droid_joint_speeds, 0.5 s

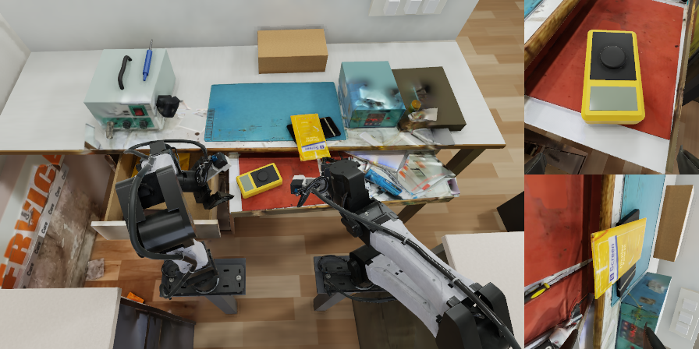R joints 26 42 18 -8 16 -81, 264 -126 132, 85 12 -51, 50 8 86, 43. L joints 20 88 42 -45 51 90, 254 160 74, 26 -72 -64, -94 -35 2, 91. Camera -162 43 871, 48 1 -87, -2 -100 -2

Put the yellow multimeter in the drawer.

[0.00, 0.00, 0.00, 0.00, 0.00, 0.00, 0.54, -0.26, 0.04, -0.19, 0.53, -0.01, -0.39, 0.00]
